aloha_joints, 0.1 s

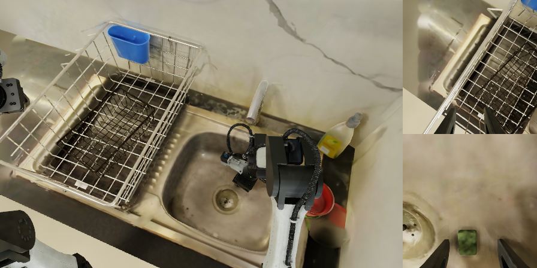R joints 1 132 63 -14 -12 -58, 371 -191 18, 13 21 -97, 86 -51 1, 56. L joints 26 98 118 -79 7 11, 359 385 458, 51 12 -85, 24 -97 0, 34. Camera 0 -60 948, 51 3 -86, 5 -100 0
[0.459, 1.705, 2.053, -1.374, 0.116, 0.184, 0.36, 0.012, 2.296, 1.095, -0.238, -0.207, -1.017, 0.60]

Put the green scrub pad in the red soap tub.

[0.459, 1.705, 2.053, -1.374, 0.116, 0.184, 0.36, 0.017, 2.298, 1.096, -0.258, -0.199, -1.014, 0.61]
